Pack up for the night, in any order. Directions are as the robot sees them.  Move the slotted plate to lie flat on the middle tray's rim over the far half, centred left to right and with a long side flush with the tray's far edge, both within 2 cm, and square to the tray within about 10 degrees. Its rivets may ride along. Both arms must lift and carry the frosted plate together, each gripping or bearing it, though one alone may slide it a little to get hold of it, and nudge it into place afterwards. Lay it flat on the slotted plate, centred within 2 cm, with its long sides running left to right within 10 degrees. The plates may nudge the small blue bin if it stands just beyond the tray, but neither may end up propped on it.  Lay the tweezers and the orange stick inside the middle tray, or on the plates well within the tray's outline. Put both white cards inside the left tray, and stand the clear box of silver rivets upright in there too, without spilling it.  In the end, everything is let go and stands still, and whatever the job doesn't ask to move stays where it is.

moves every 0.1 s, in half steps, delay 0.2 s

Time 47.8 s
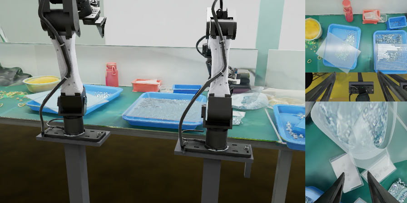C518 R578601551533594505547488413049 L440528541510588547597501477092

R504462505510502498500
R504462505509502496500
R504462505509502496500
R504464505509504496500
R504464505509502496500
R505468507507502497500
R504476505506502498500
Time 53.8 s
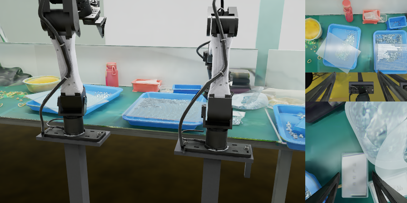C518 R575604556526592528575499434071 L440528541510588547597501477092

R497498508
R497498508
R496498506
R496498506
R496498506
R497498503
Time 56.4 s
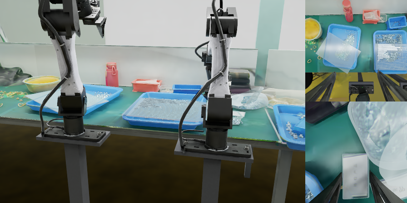C518 R574603557527592529575499434058 L440528541510588547597501477092

R502474504499466498500
R498476505499456498500
R502470510501456497500
R504442515503468497500
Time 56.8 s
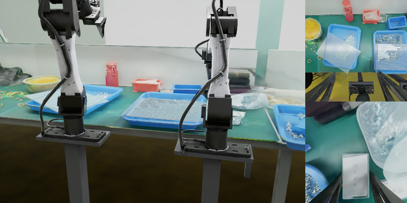C518 R573602559521593531584499446058 L440528541510588547597501477092

R504414520505480496500
R506404513507488497500
R505406502512494497500
R506426498512496497500
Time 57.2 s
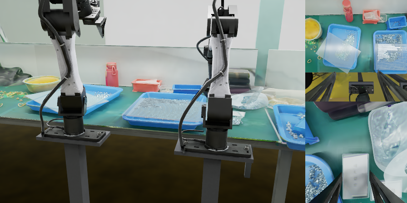C518 R572597560518594530589497455058 L440528541510588547597501477092

R507446501510498498500
R507462501507498497500
R509468501506498498500
R507468501506498498500
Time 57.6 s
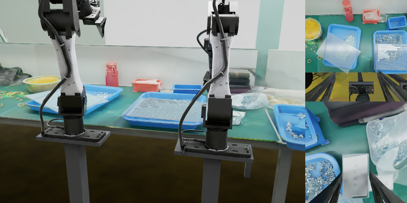C518 R572592559518593532590498456058 L440528541510588547597501477092

R507468501507498497500
R508468503507500497500
R507476501
R506490499
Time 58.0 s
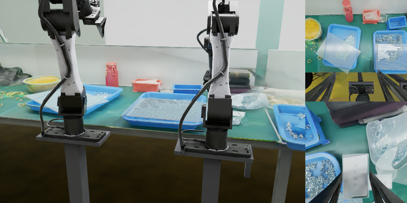C518 R572588560518592534590498456058 L440528541510588547597501477092

R506500498
R504502498
hold
hold
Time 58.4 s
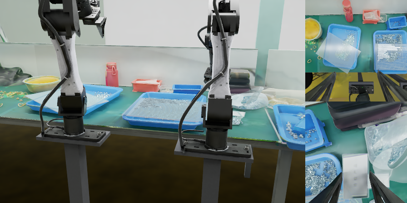C518 R573587560519592535590498456058 L440528541510588547597501477092

hold
R500498489500502500500
R498496479500504500500
R498490460498520501500
R498492440496534502500
R502498438496548502500
R504504444498554501500
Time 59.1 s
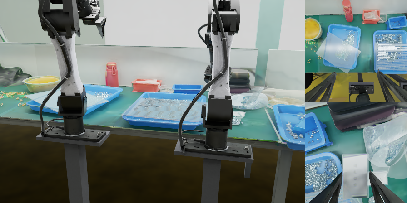C518 R573583555521592534586499449058 L440528541510588547597501477092

R509504450498558501500
R508502453498558501500
R509506459498558501500
R510510463500558500500
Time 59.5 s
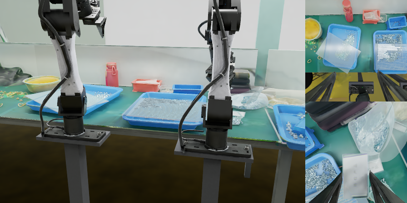C518 R575582549528592527571499430058 L440528541510588547597501477092

R508512468501558497500
R509512470501558497500
R509510475503558497500
R510510478503558497500
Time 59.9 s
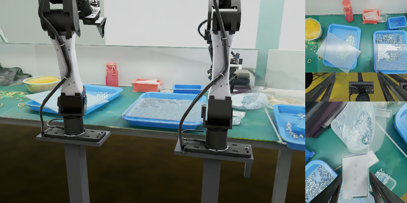C518 R578582542534593516547498412058 L440528541510588547597501477092

R511510485503558497500
R511514485501558497500
R512524486498558496500
R511528485498558496500
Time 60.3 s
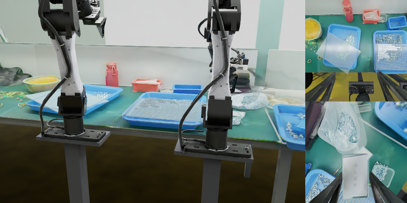C518 R579580539537592509524500403058 L440528541510588547597501477092

R513530486498558496500
R513530486500560496500
R512532488500558496500
R514534487498560494500
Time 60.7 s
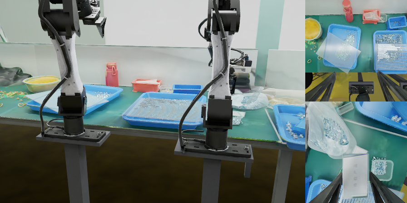C518 R580582537538593498495500400058 L440528541510588547597501477092

R515544489496556495500
R516552491498552494500
R513570484498536494500
R507582475496524495500
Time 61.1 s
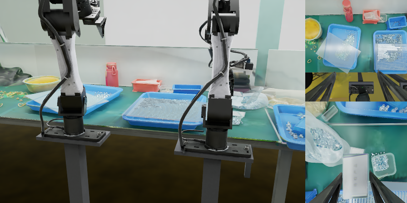C518 R581585536536593490470501405058 L440528541510588547597501477092

R504590474490514498500
R503590472486510497500
R502584480486506497500
R502580480486504497500
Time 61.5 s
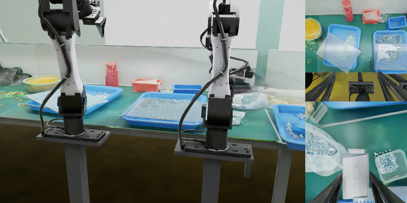C518 R582594536536593490464504407058 L440528541510588547597501477092

R502568484486504497500
R503558488486504497500
R503546488486504497500
R503536492490504498500
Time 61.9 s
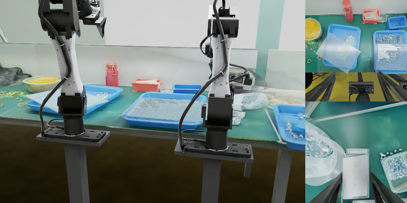C518 R582599537536593488464502407058 L440528541510588547597501477092

R504526494492504497514
R504524494492504497512
R503526492492502497507
R502528490492502497500
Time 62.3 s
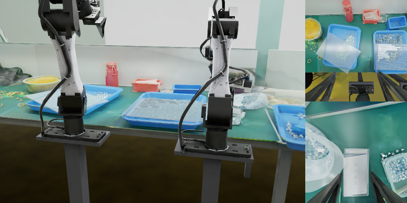C518 R582600537536592487463501407070 L440528541510588547597501477092

R502522488492502497500
R502514490
R502492499
R501474508
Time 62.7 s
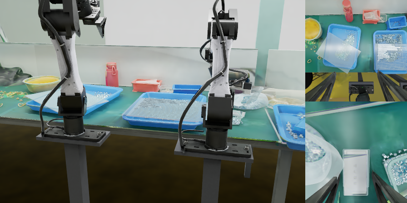C518 R583603536537592484462499407070 L440528541510588547597501477092

R499446513
R496428517
R494430507
R491432499508500499500
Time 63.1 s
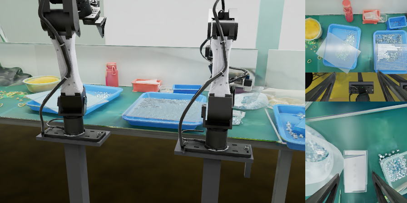C518 R583598536536591480462495408070 L440528541510588547597501477092

R492442501511500500500
R496450511514498498500
R495460513513498499500
R496466511511498500500
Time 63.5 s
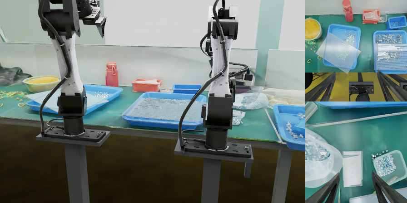C518 R583593534536591479461494408070 L440528541510588547597501477092

R496468511511498500500
R496468511511498500500
R496472511508498499500
R495482509506498499500
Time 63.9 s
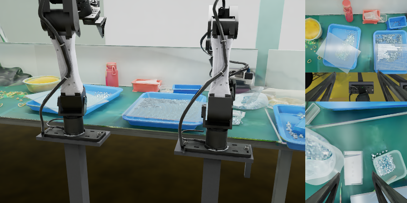C518 R583591535537591481461497408070 L440528541510588547597501477092

R495494504
R496500500
hold
hold
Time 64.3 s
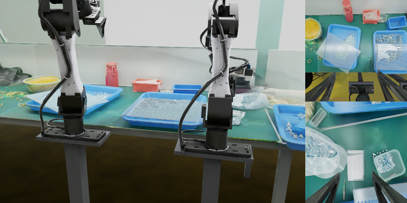C518 R582589536537591484461499408070 L440528541510588547597501477092

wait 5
R493498509501500506495
R488494523502500510495
R473494549509502520494
R460500569513502529494
R446524573509504537494
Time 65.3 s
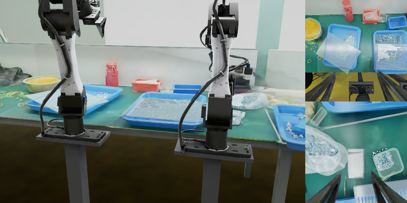C518 R581584540533594489461503408063 L440528541510588547597501477092

R438544570507504541494
R440564558506506539494
R444572548504506535494
R461560530499504524494
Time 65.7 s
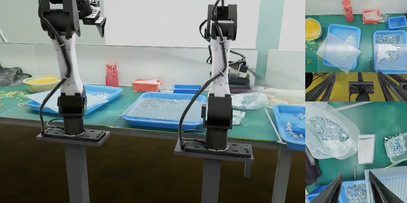C518 R573587551516599495461502408054 L440528541510588547597501477092

R471562513498504516494
R479562502498504510494
R484568487494504507494
R486566482490504507494
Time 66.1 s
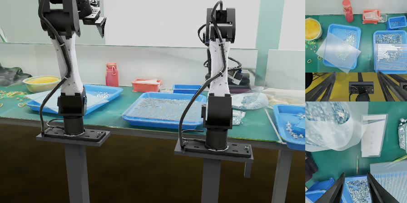C518 R569592554510599499460503408046 L440528541510588547597501477092

R490556487492504506494
R492552492493504505494
R492554491491502504494
R493548490491502504494
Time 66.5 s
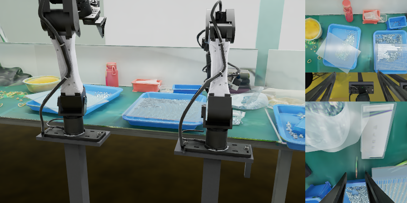C518 R568597554509600499460503409037 L440528541510588547597501477092

R493550494489502505494
R494552496489504505494
R496554500489504505500
R495546504491502504500
